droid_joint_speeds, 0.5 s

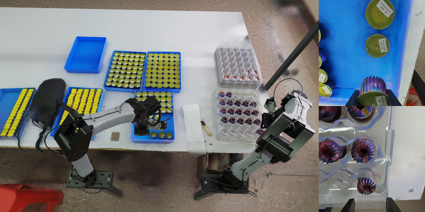R joints -41 104 79 -63 -1 -39, 258 -532 66, 4 -1 -100, -4 -100 1, 39. L joints -47 100 71 -56 -1 43, 229 72 51, 8 -4 -100, -100 -1 -8, 33. Camera -136 -14 913, 51 1 -86, 3 -100 0

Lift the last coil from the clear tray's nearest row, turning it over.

[0.00, 0.01, 0.01, -0.02, 0.00, 0.00, 0.59, 0.00, 0.00, 0.01, -0.01, 0.00, 0.00, 0.76]
